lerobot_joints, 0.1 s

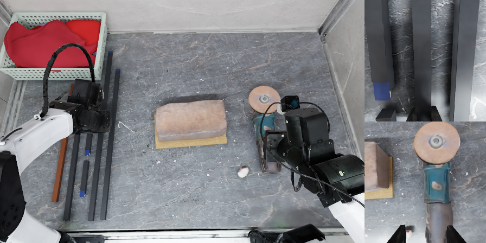R joints 16 59 49 -47 9 12, 267 -256 169, 56 0 -83, 0 -100 0, 44. L joints -10 105 61 -31 -5 -10, 372 246 16, 27 2 -96, -1 -100 -2, 14. Camera 71 -14 781, 37 -1 -93, -2 -100 0
{"right_j1.pos": 15.7, "right_j2.pos": 59.3, "right_j3.pos": 49.4, "right_j4.pos": -47.2, "right_j5.pos": 8.5, "right_j6.pos": 12.4, "right_grip.pos": 47, "left_j1.pos": -10.3, "left_j2.pos": 105.4, "left_j3.pos": 61.0, "left_j4.pos": -30.9, "left_j5.pos": -4.8, "left_j6.pos": -9.8, "left_grip.pos": 15}

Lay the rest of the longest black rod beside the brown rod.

{"right_j1.pos": 15.7, "right_j2.pos": 59.3, "right_j3.pos": 49.4, "right_j4.pos": -47.2, "right_j5.pos": 8.5, "right_j6.pos": 12.4, "right_grip.pos": 47, "left_j1.pos": -9.9, "left_j2.pos": 105.2, "left_j3.pos": 60.0, "left_j4.pos": -28.8, "left_j5.pos": -3.9, "left_j6.pos": -9.2, "left_grip.pos": 0}
